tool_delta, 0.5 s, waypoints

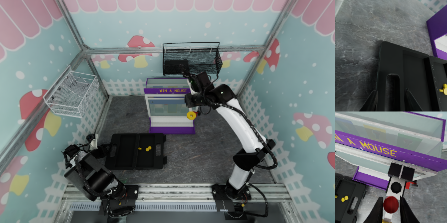R 118 529 498, -20 74 64, 96 0 29, 21. L -377 811 364, 30 61 74, 89 -46 2, 37. Camera 881, 0 78 62, 100 1 0

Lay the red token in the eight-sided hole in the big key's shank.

R496505515498503503494 L500500500500500500499
